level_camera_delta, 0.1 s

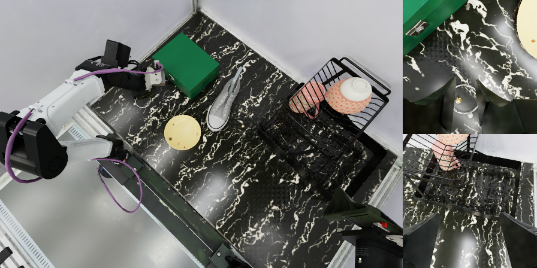R 332 417 -48, 47 34 81, 86 2 -51, 84. L -193 669 336, 61 78 17, 13 12 -98, 27. Camera 763, 0 97 24, 100 0 0

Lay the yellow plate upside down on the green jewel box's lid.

R500500500500500500500 L499509455455473491499
